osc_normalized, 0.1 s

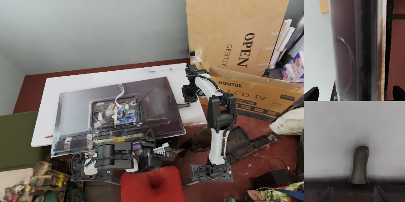R 406 -205 60, 0 15 -99, -99 -14 -2, 53. L 192 3 42, 98 -14 -15, -15 -1 -99, 94. Camera -107 -21 985, 48 2 -88, 1 -100 -2

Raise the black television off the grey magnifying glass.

[0.001, 0.002, 0.001, 0.000, 0.000, 0.000, -0.10, 0.003, 0.001, -0.001, -0.002, -0.002, 0.004, -1.00]
